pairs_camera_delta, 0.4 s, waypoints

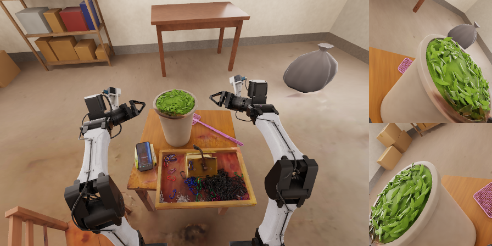R 153 -111 755, -72 -26 65, 66 6 75, 92. L -215 -67 730, 53 -37 76, 74 -24 -63, 95. Camera 827, -1 -68 -73

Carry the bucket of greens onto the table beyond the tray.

R: position x=+2 y=-4 z=-12 rotation rx=+1.4 ry=+0.3 rz=-0.4 grip=-1 | L: position x=-2 y=-2 z=-1 rotation rx=+0.5 ry=-0.8 rz=-0.1
